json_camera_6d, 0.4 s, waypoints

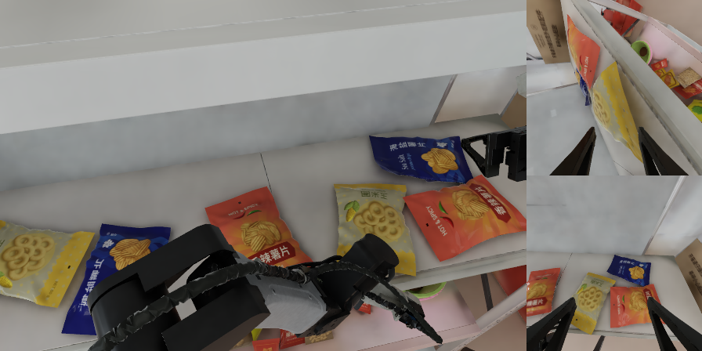R 356 -56 558, -23 -29 93, 97 -20 17, 93. L 202 162 680, 54 -7 84, -41 84 34, 55. Camera 682, 0 -64 -76
{"right": {"position": [0.356, -0.056, 0.558], "rotation": [-0.132, -0.935, -0.328, 0.965, -0.197, 0.173], "gripper": 0.093}, "left": {"position": [0.202, 0.162, 0.680], "rotation": [0.732, 0.531, -0.427, -0.414, 0.844, 0.340], "gripper": 0.055}}

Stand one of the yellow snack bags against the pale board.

{"right": {"position": [0.356, -0.056, 0.558], "rotation": [-0.133, -0.935, -0.329, 0.965, -0.198, 0.172], "gripper": 0.093}, "left": {"position": [0.198, 0.187, 0.697], "rotation": [0.733, 0.520, -0.438, -0.253, 0.807, 0.534], "gripper": 0.054}}
